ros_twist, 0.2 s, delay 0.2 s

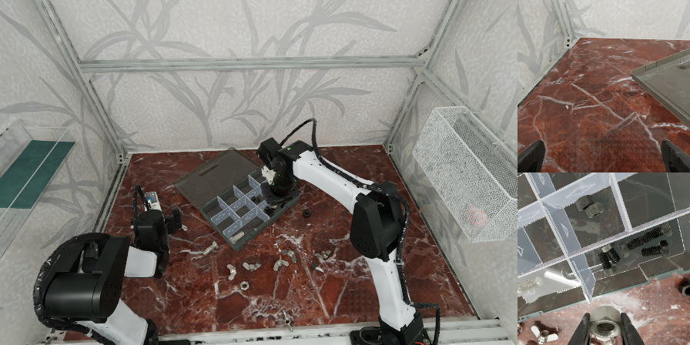R 382 -35 109, 14 13 -98, 32 -94 -8, 23. L 384 342 81, 90 27 -35, 27 -96 -7, 93. Camera -120 36 816, 67 -3 -74, -5 -100 0

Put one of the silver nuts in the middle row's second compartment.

right_twist: {linear: {x: 0.017, y: 0.129, z: -0.005}, angular: {x: 0.05, y: -0.26, z: 0.42}}
right_gripper: {position: 0.000}
left_twist: {linear: {x: 0.000, y: 0.000, z: 0.000}, angular: {x: 0.00, y: 0.00, z: 0.00}}
left_gripper: {position: 0.093}
